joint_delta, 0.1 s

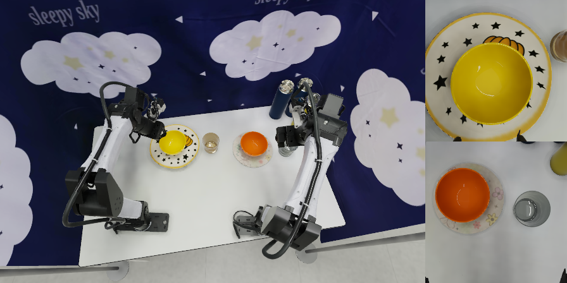R joints -24 72 84 -79 -14 -30, 255 -296 264, 45 8 -89, 16 -99 0, 91. L joints -1 83 71 -61 17 15, 308 177 169, 29 -29 -91, -35 -92 18, 36. Camera -135 -46 937, 47 2 -88, 4 -100 0

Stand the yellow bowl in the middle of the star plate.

R500500500500500500501 L435402556420408449501
